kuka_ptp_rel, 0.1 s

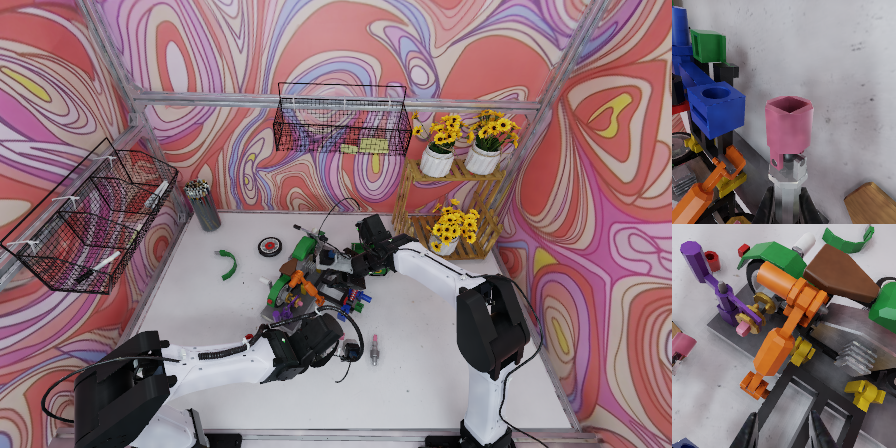R joints 29 113 89 -36 -38 -59, 366 13 131, 4 73 -68, 99 8 14, 30. L joints -59 87 44 -12 -26 55, 248 38 66, 64 -22 -74, -72 19 -67, 13. Camera -90 15 818, 70 -1 -72, 0 -100 2

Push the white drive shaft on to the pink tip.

R: GRIP(30.8)
L: PTP_REL {A1 0.57, A2 -0.06, A3 -0.77, A4 1.89, A5 0.61, A6 2.13}
L: GRIP(0.0)
